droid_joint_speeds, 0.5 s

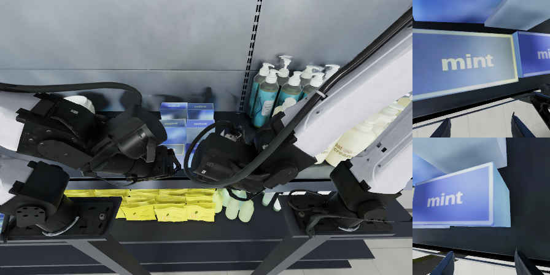R joints 86 89 32 -6 36 86, 118 -20 32, 61 33 -72, 0 -91 -42, 57. L joints -77 61 21 -19 -21 -71, 111 92 50, 46 -40 -79, -11 -91 39, 56. Camera -165 3 404, 75 -2 -66, -2 -100 1

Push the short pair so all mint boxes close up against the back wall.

[-0.01, 0.12, 0.02, 0.12, -0.02, 0.00, 0.39, 0.02, 0.09, -0.06, 0.13, -0.02, -0.03, 0.40]
